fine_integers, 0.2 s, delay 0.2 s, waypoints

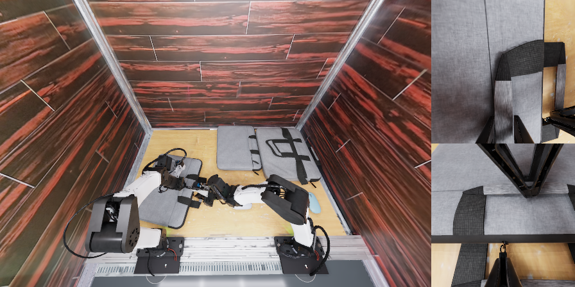R 216 154 24, 13 78 -61, 98 -20 -5, 8. L 267 245 49, 19 -34 -92, -27 -92 28, 19. Camera -46 59 801, 63 0 -78, -1 -100 -1
21631,15423,2420,-18631,-14863,-8735,832,26725,24478,4910,27832,-3372,3351,1912

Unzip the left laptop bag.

27595,15014,2127,-20645,-14466,-8895,0,25318,27768,5458,28183,-4959,3432,0
